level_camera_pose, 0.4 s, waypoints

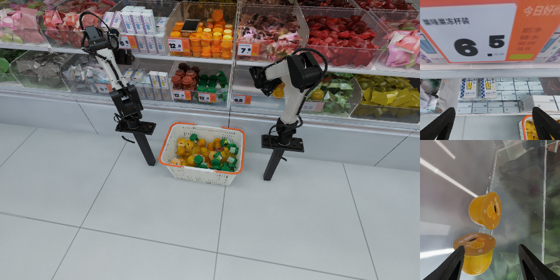R 381 708 967, 69 49 52, 52 -85 10, 68. L -437 512 945, 14 55 82, 99 -1 -17, 94. Camera 1198, -1 78 63, 100 1 0
R595677492569549552552415510068 L391628486514555582599499483094

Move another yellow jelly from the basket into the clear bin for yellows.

R573666491557530577520405523068
